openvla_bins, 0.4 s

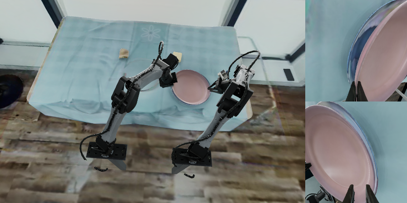R 353 -75 1085, -61 16 77, 73 50 47, 19. L 116 -99 1078, 36 31 88, 92 -24 -30, 4. Camera 986, 2 -46 -89

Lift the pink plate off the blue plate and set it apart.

154 125 103 113 170 130 152 114 122 110 123 148 119 0
